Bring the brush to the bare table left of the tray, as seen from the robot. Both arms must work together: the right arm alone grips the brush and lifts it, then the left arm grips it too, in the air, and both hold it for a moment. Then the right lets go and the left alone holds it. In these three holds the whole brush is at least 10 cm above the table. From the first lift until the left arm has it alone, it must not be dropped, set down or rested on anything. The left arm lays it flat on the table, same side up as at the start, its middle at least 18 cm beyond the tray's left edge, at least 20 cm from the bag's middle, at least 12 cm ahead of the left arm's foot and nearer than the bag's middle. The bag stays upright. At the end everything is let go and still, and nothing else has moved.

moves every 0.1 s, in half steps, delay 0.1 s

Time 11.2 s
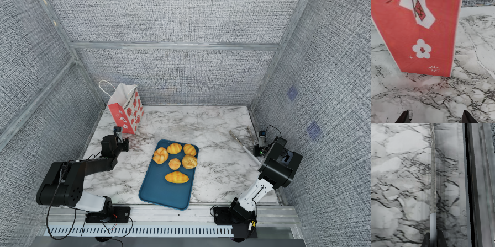C552 R610718376497572569600499506006 L403700379498549587600504500047

L511470471469482482500
R497502498 L507488462461480483500
R497502498 L508496458459480483500
R497492498 L507494455459480483500
R498480496 L510488454461480483500
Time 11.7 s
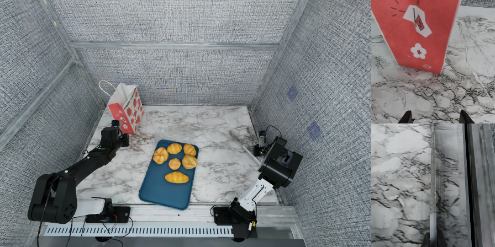C552 R610718376497572569600499506006 L407692375497563578599494509046

R490456496 L510484454463480484500
R486430496 L511482453463478484500
R467402493 L511480453463478484500
R450378497505496496496 L511482453463478484500
R418370495510490492496 L512488451463480484500
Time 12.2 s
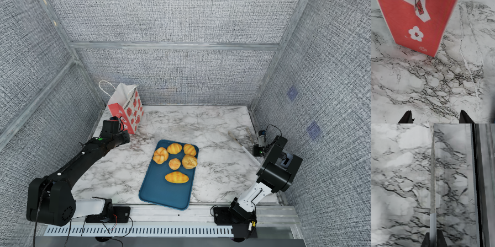C552 R604711373494575565600502506006 L411685370498576565597485520046

R394378487510488495496 L515494450460480484500
R371408475507486497496 L521496449459482483500
R361434466503486499496 L522492450459482483500
R360452463502486501496 L525490450460482481500
R362456464503486499496 L524490447460482481500
